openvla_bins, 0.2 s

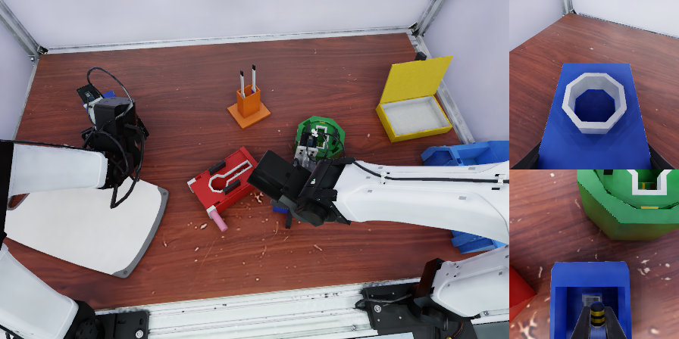R 90 39 635, 5 -7 100, 99 17 -4, 11. L -331 -104 684, -48 -42 77, 83 -50 25, 72. Camera 617, 0 -44 -90

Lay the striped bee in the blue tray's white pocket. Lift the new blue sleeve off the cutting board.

128 129 131 126 131 127 18 128 128 128 128 128 128 165
